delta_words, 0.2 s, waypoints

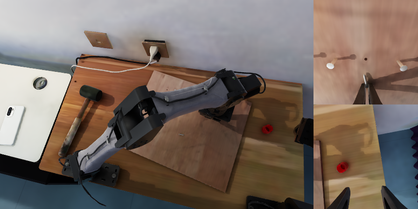R 374 613 114, 12 95 30, 93 0 -37, 51. L 131 715 203, -1 100 -1, 92 0 -39, 6. Camera 738, -9 94 33, 100 10 0

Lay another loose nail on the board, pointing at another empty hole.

R tipaway 0 open 1 L right 1 up 6 away 2 tipaway 1 tipright 1 close 5
